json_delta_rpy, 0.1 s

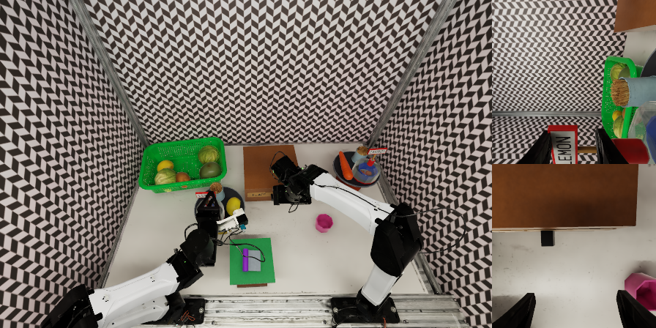R 336 -90 140, 34 0 -94, 2 -100 0, 80. L 274 175 248, 100 0 2, 2 2 -100, 41. Camera -111 55 892, 63 1 -77, 0 -100 -2

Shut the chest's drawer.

{"right": {"position": {"x": 0.6, "y": 0.5, "z": -1.9}, "rotation": {"roll": 0.0, "pitch": 0.2, "yaw": 0.0}}, "left": {"position": {"x": -2.2, "y": -0.5, "z": -0.5}}}
